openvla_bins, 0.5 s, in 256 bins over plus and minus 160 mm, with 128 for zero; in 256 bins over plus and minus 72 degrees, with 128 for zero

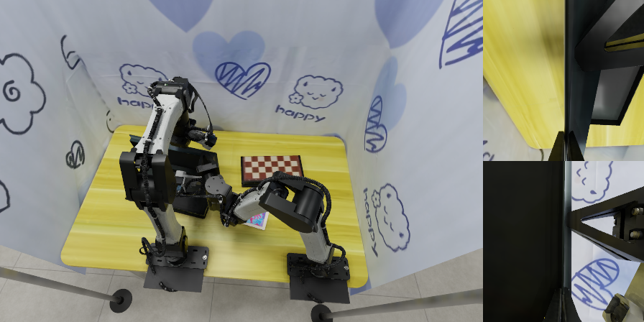R -128 -18 859, -31 -81 50, -1 -52 -85, 2. L -197 -55 863, -9 48 87, -25 83 -49, 3. Camera 889, 2 -55 -83

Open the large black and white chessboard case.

128 128 129 128 128 128 0 121 125 112 131 127 119 62
